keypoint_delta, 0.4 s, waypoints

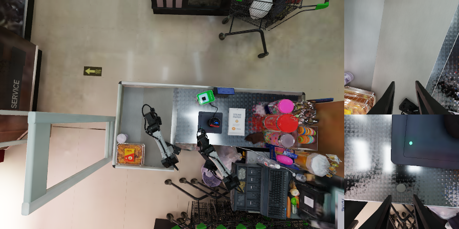R 268 1267 -180, 0 98 20, 100 -1 4, 42. L -140 1167 3, -5 97 24, 98 0 20, 40. Camera 1308, 0 100 4, 100 0 0

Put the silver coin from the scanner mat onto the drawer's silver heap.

R500533500493499499502500500 L500500500496500499505500501
